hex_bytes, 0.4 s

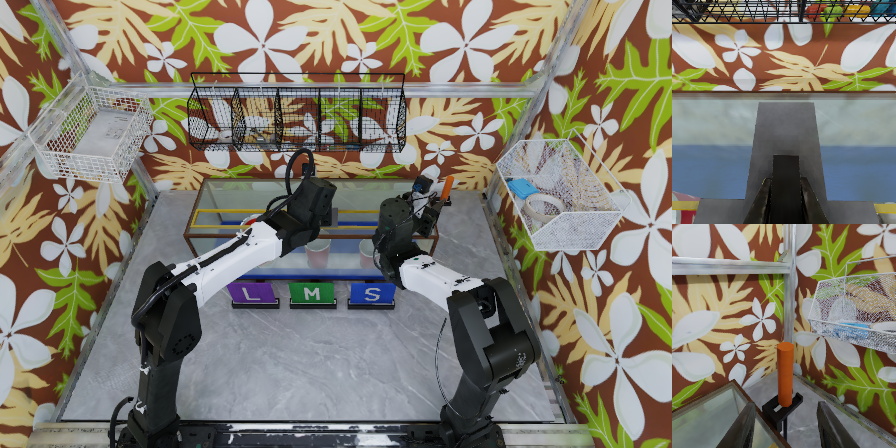R 229 612 581, 69 0 72, 72 0 -69, 43. L -61 659 612, 1 50 87, 100 0 -1, 16. Camera 895, 0 77 63, 100 0 0

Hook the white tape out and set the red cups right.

8037FF7D08008008008407EA8028018007FF800FFF
